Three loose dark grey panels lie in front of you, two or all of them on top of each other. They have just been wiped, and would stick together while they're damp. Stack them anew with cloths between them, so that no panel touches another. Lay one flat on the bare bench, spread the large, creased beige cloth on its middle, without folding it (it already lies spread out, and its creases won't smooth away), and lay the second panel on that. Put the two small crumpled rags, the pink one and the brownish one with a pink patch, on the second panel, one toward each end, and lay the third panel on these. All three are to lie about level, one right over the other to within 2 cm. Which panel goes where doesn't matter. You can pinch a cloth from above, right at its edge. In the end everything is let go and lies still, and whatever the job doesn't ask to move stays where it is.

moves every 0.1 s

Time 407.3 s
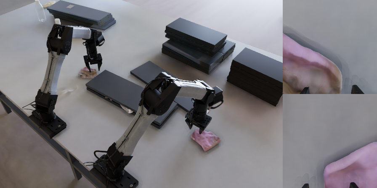C542 R562727435501600500579499438048 L428727553499600498596501528050

R499512499498499503500 L501512499
R499512498498499503460 L501511499500502500460
R499510499498499502460 L501511499500502500460
R498509499499500502472 L503511499500502499469
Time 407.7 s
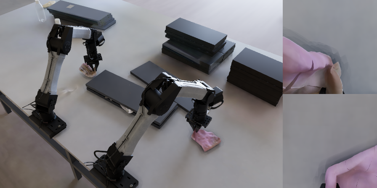C542 R562728435501600500579500439010 L428727553500600499596500527011

R497509498498500502490 L501512499499501500487
R498507498499500502491 L499511499499501501492
R498506498499500502491 L499508498498501501492
R498506498 L498508497498501501492
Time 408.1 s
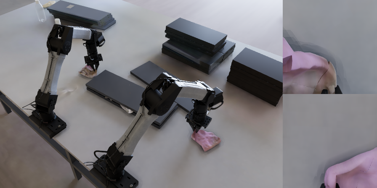C542 R562728435501600500579500439010 L429728554501600500596499527008

R498505498 L498507497
R499505499 L498506497
R498505499 L499506497
R499505499 L499505497
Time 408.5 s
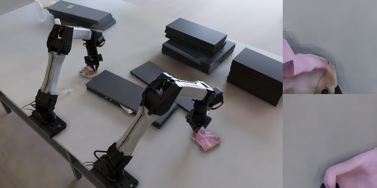C542 R562729435500600500579500439010 L429728554501600500597499526008

R499505499 L498505497
R499505499 L498505497
R499505499 L498505497
R499505499 L499505497
R496495500 L500495495
R494484502 L501485494
R490465506 L503465491
R487446508 L506445488
R483430514 L509429486500501501493
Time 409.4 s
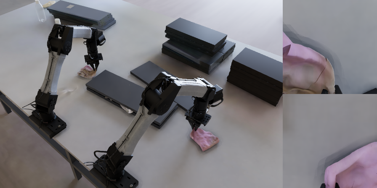C542 R560724436497600498580501440010 L430724552499600497597502525008

R479421517 L511418485502503500493
R471428519 L509426478502509499492
R466437520501502498491 L508434473502514499492
R471454514 L504450476502513499492
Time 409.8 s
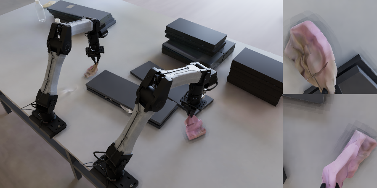C542 R553709444497600498581501442010 L434710547499600496599502516008

R471464515501503498491 L505460477502517499492
R472468516502503497491 L506466478503520499493
R470467521503503496491 L507467475503524498493
R467466524504502496491 L508467473504526498493
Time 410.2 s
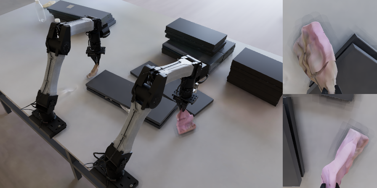C542 R544707450496600496582501442010 L436706541497600495600502496008

R466467524503503496491 L508466474504527497492
R467468523503504496491 L508467475505527497492
R468467523504504496491 L509468476505528497493
R470466525505504495491 L509469475504528497493
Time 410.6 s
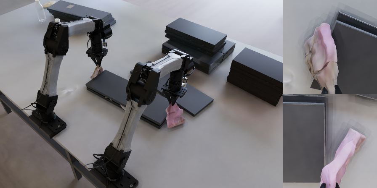C542 R533705458496600494583500444010 L439703533497600495595501469008

R469468526505504495491 L511473475504527497493
R467471527505504496491 L512476473504525497492
R475475520504504496491 L509478479504519497492
R476485518504504497491 L515485481505514497492
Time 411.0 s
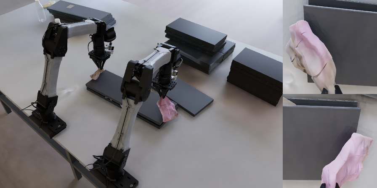C542 R523702466498600496583500445010 L443703525496600494586500448008

R476495518503505498491 L520491483505509496492
R482496514503504498491 L517491487505506496492
R480505516503504498491 L521495487506503495493
R479513518503504498491 L524499489506500495493
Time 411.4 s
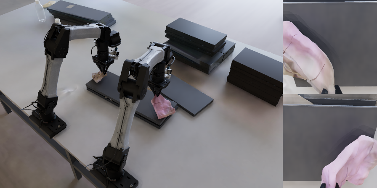C542 R516704471498600496583499444010 L448707518494600494580501440008

R476519521503504498491 L528505486506498495493
R476519523503503498491 L531504487506498494493
R484512519504503498491 L525501492505497495493
R488508517504504498491 L521501496505496495493
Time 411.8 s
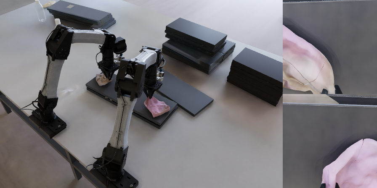C542 R508712476498600495583499444010 L455712513496600496579501438008

R491505515504504498491 L518502497504496496492
R490504514504504498491 L516503495503496497493
R489505512503503498491 L516502495503497497492
R491503511503503498491 L514499496503497497492
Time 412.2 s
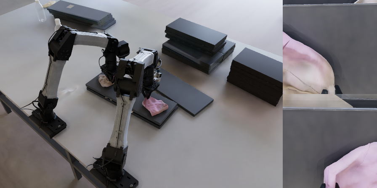C542 R505715479498600496582499443010 L459715511497600497579501439008

R494501510503503498491 L511497498503497497493
R495500508503503498491 L510496499502497497493
R495500507502502498491 L510497499502497498493
R494500507502502499491 L510497498502498498493
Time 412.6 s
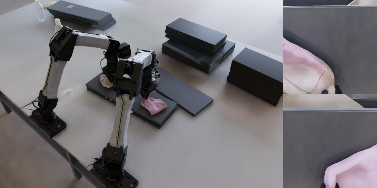C542 R503717480499600497582499443010 L461717510497600498580501440008

R495500508502502499491 L510496497502498498493
R497498507502502498491 L509495498502498497493
R498497506502502498491 L507495500501498498492
R498496506503501499491 L505494501501498498493
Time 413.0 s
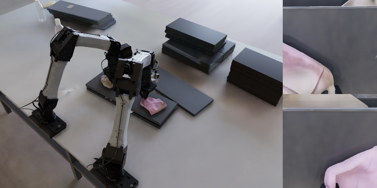C542 R502718480499600496582499442010 L462718509497600498580501440008

R498496506503501499491 L505494501501498498493
R499496505502501499491 L505493501501498498493
R499496505 L505493501501498498492
R499496505 L504493501
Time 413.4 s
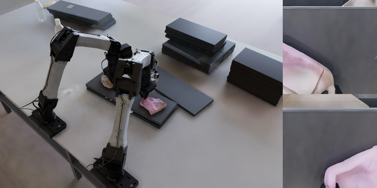C542 R502718481499600497581499442010 L462718509497600498580501441008

R499496505 L504494501
R500496504 L504494501
R501496503 L503494501
R502497502 L503495501
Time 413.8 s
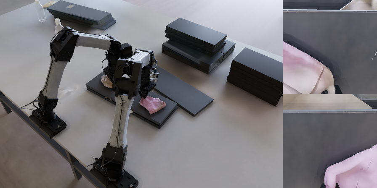C542 R501717482499600498581499442010 L463717509498600499581501441008

R502497501 L501496500
R502498500 L500497500
R502499499 L499498499
L499498499
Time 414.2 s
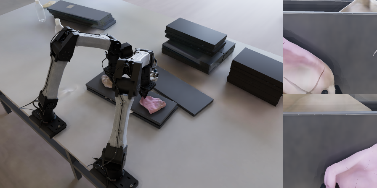C542 R501717482499600498581499441010 L463717509498600499581501441008

L499498500
L499498499
L499498499
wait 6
R500500500501500500524 L500499500501500500524
R500499500501500500524 L500499500501500500524
R499500499500500500519 L500499500500500500518
hold
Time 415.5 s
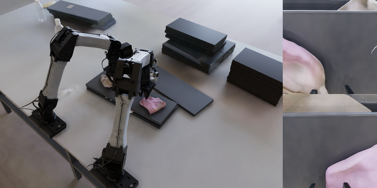C542 R501717482500600499581500441033 L463716509499600499581501441031

hold
hold
R500486498 L500488501
R500473499 L500475501
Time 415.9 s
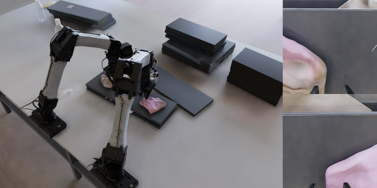C542 R501716482499600498581499441033 L463715509498600499581501441031

R518462498506498499520 L509464514502505494521
R536455496511496498520 L517460527503510489521
R548465491513494498520 L519472532504514486521
R552474491515493498510 L518487535503515487511
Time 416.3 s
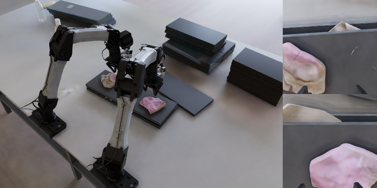C542 R512707480501600506581503442059 L468703516509600503576495435058

R539486495513491498506 L514502528501514490506
R534497501513489498507 L520509528502515489506
R536500505515489497506 L525516531502516488506
R534498506515490497500 L525519531502515488500
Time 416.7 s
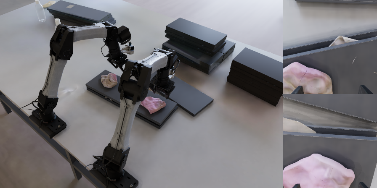C542 R524709476500599514584508447068 L471703523519598503566489426067

R540495505517491496507 L527519534503515487507
R543493506519490496506 L528517536504515485507
R538493507518490496500 L528514534504514485500
R539493507518490496506 L529515535505515485506
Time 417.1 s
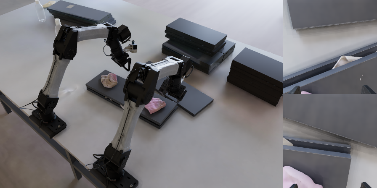C542 R537711474500596526587513452075 L477706532530595502556484418074

R539495508518489495506 L529516535505515484506
R536497508517490496500 L528515533504515485500
R538502506516490497507 L527516534504515485507
R540507506516490497507 L528515536504516484507
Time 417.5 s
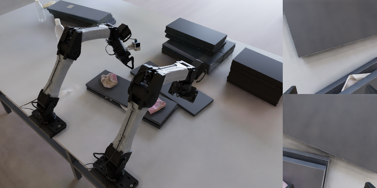C542 R549710473502592540590516459084 L483708540542591500543481412083

R536510507515490498500 L526515532504515485500
R536508508515490498506 L524516530504514485507
R534501510515490497506 L521515525503513487507
R531498512514491496500 L521514523503512487500
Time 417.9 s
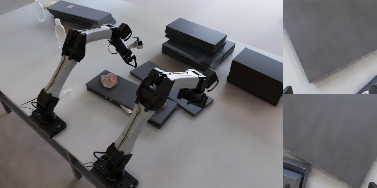C542 R560714471499587549592520465091 L489710548552585498530479407091

R526498511513492496500 L518513521502510489500
R520499510511493497500 L514514516501509491500
R517500509509494498500 L511514514501508492500
R516499509508495498500 L508515510500507494500
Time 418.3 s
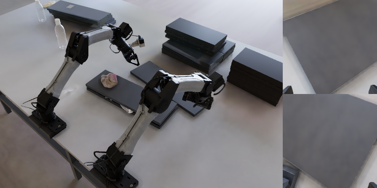C542 R565715472499584554593521470091 L493711553558581497522480404091

R515499508508495498500 L507515509499506495500
R513500507507496499500 L506516509499505495500
R513500507507496499500 L506516509498505495500
R514501507507496499500 L504518508498505496500
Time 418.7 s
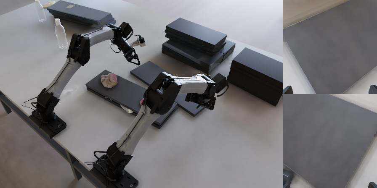C542 R568715472498582557594521472091 L494711555561579495518481404091

R511500506506496499500 L504517507498504496500
R507500506505497499500 L501517504498503498500
R504499506504497499500 L501516502497502498500
R503499507504498499500 L501515503498502498500
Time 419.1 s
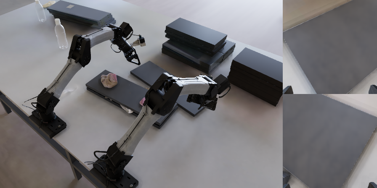C542 R570715472498581558594521474091 L495711556562579494516480403091

R503499507504498499500 L501515504498502498500
R503499507504498500500 L501515504498502498500
R503500506503498500500 L501514503
R503500504 L500509502
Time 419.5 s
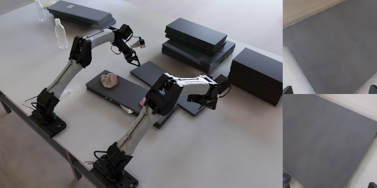C542 R570715473497580560595522476091 L495715556562578492515478404091

R502500502 L501502501
L502497501
L502496501
L502496501
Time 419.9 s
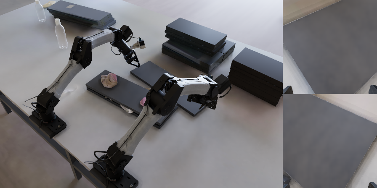C542 R570715474497579561595522477091 L495716556562578491514477404091

L502497501
L501497502
L501497501
L501497500
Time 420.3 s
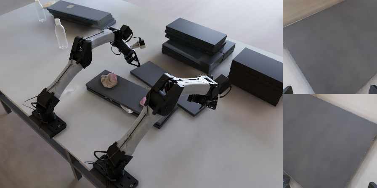C542 R571715474497579561595522477091 L495716557563577491514478403091

L501498500
L500498500
hold
L500498500
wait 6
R503505502498501500500 L501502500500497502500
R505509504495501501500 L502507500500494504500
R508515506491502502500 L502513501499490506500
R507520505489503504500 L501516501499488508500
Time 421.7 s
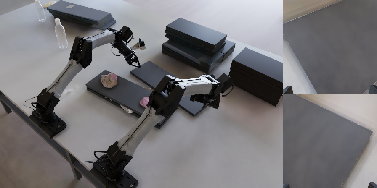C542 R575716476499580560595519475091 L495719557561579494520477405091

R502521503488503505500 L503512500499488507500
R496519501488502505500 L504505501501490505500
R492517499490502505500 L502504501501492504500
R491515498491502505500 L500503501501493504500
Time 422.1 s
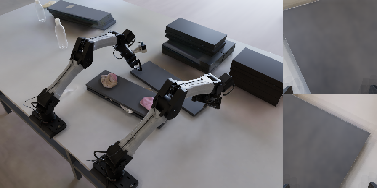C542 R577721477498584554594519473091 L496724557556583497528477407091

R492515497492502504500 L499502500501494503500
R494515499493502504500 L499502499501494503500
R493512499494502503500 L500500498501495503500
R491510498495502503500 L501498498502497502500
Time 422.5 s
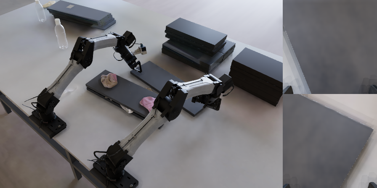C542 R577724477498586550594519471091 L495726556554584499533478408091

R489509497496501503500 L500498497502498501500
R490508497496501503500 L499498497
R491506498497501502500 L499496499
R493502500 L501494501
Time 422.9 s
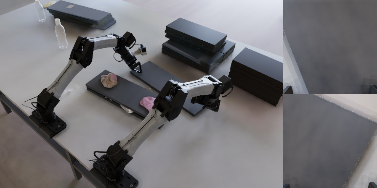C542 R576726476496587549593520471091 L495727556554584500534478408091

R493502500 L500494500
R494500500 L500495500
R495499500 L500495499
R495498501 L500495499
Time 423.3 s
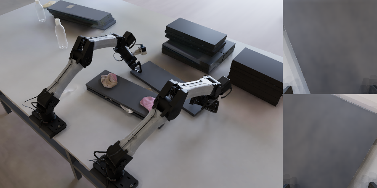C542 R575728476495588548593521470091 L495726556554584501534479409091

R498494501 L500496499
R500493500
R501493500
R501493500 L499503499
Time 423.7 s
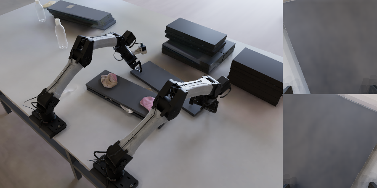C542 R575728476495588547593521470091 L495725556554584502535480408091

R501493500 L499502499
R500493500
R500496500
hold
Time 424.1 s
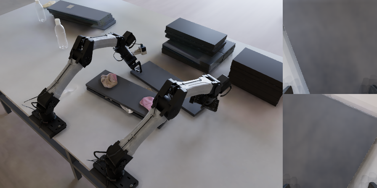C542 R575726477497588548593520470091 L495726556553585501535479409091

hold
R499502499
R499502499
R499502499
R499502499
R499502499
R499502499
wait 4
R499502500 L501501499
R498503501 L501502498
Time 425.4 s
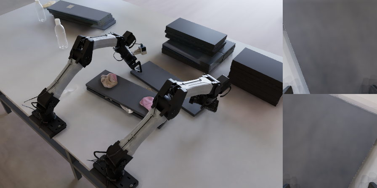C542 R574727476495588547593521470091 L495726556553585501535480408091

R496504502 L501504496
R497501504 L501506493
R496501506 L502508492
R494503507 L503508493
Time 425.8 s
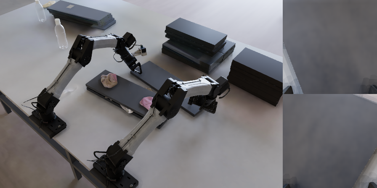C542 R573728476495588547593521470091 L495727553553585501534479408091

R493504508 L503508493
R491506508 L503507494
R491506510500499500500 L504507493
R491506510 L505507492500501500500
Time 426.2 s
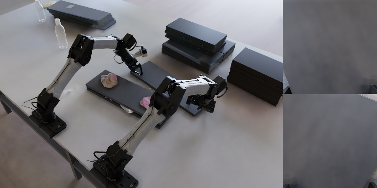C542 R571728477496588547593520470091 L496727552554584502534480408091

R492506509 L504507493
R493505508500499500500 L505506492
R493505508 L507506490
R494502508501498500500 L507503490499502500500
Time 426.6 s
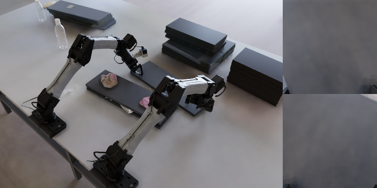C542 R570728478496588547594520471091 L496728552554584503535481408091

R494500508 L506501491
R494500508 L506501491
R494500508 L506501491
R494500508 L506501491
R494500508 L506501491
R494500508 L506501491
R494500508 L506501492
R495500507 L506500492
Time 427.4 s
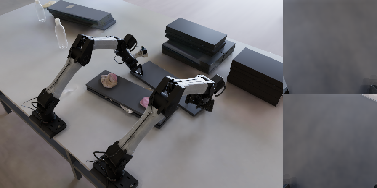C542 R570728478497588547594519470092 L496728552554584503535481408091

R495500507 L506500492
R495499507 L505500492
R495499507 L505500493
R495499507 L505500493
R496499505 L504498495499502499500
R497498504501499500500 L503496497500501499500
R498498502 L503493498
R498497502 L503493499
R498498502 L503493499
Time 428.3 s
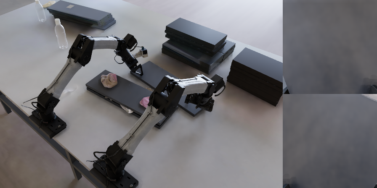C542 R570728478497589546594518470092 L496728551553585503535482408092

R498497502 L503493499
R498498502 L504493500
R498497502 L504493500
R498498502 L504493500
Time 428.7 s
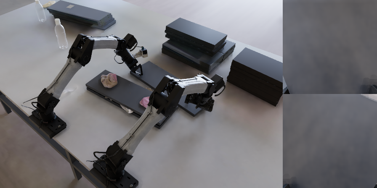C542 R570728478497589546594518470092 L496727551552585502535481408092

R498498502 L505494501501501497500
R498498502 L505494501502501497500
R498498502 L505494501502501497500
R498498502 L505494501501501497500
R498498502 L505494501501501497500
R499495502 L503496501501501498500
R500493502501500499500 L501498500500500500500
R500493502 L501498500
R500493502 L501497500
